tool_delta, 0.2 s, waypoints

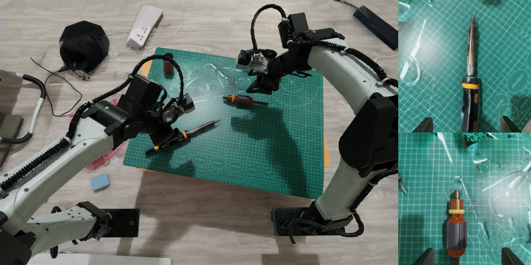R 172 609 377, -51 85 10, 16 -2 99, 60. L -68 595 220, 44 86 24, 48 0 -88, 60. Camera 729, 1 95 32, 100 -1 0

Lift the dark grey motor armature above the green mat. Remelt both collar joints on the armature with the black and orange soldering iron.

R506492486501499500501 L499499502500499500501
